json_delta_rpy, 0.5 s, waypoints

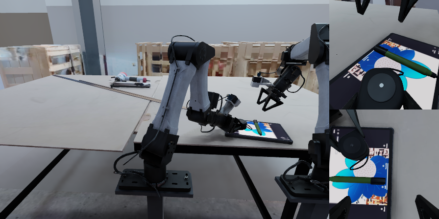R 400 -219 105, 6 51 -86, 99 -15 -2, 91. L 341 -94 36, 40 -85 -34, -91 -42 0, 59. Camera -426 180 391, 93 5 -36, 6 -100 0

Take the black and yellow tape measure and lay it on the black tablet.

{"right": {"position": {"x": 0.0, "y": 0.0, "z": 0.3}}, "left": {"position": {"x": 0.2, "y": -0.4, "z": -0.3}, "rotation": {"roll": 0.5, "pitch": 0.6, "yaw": -0.2}, "grip": 0.97}}
